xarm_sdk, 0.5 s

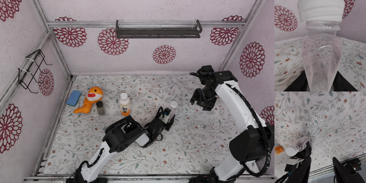R 323 -256 211, 16 -1 -99, -52 -85 -8, 52. L 365 -140 58, 76 -64 -13, -64 -76 -2, 48. Camera -130 59 878, 64 0 -77, -1 -100 0
right.set_servo_cartesian([322.6, -256.3, 210.5, -175.5, -8.1, -31.8])
right.set_gripper_position(484)
left.set_servo_cartesian([364.9, -139.7, 57.8, -170.8, -82.7, -49.3])
left.set_gripper_position(453)

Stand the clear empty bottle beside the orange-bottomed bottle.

right.set_servo_cartesian([306.0, -295.1, 221.9, -173.1, -13.8, -31.4])
right.set_gripper_position(493)
left.set_servo_cartesian([392.6, -70.8, 85.0, -175.7, -87.3, -26.9])
left.set_gripper_position(404)
